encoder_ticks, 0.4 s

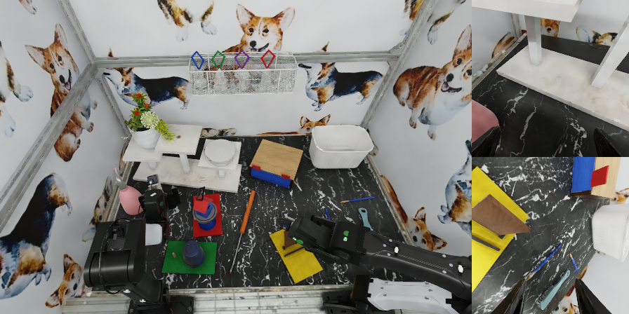R joints 60 61 45 -58 40 -15, 193 -184 148, 66 -14 -74, 69 -30 66, 51. L joints 4 90 23 43 -9 -6, 388 355 87, 89 22 -40, 24 -97 2, 91. Camera -129 67 884, 65 -1 -76, -3 -100 -1
2728,2744,2565,1385,2499,1878,51,2091,3073,2307,2542,1943,1985,91

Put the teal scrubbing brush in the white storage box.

2458,2679,2528,1426,2355,1809,50,2091,3073,2307,2542,1943,1985,91
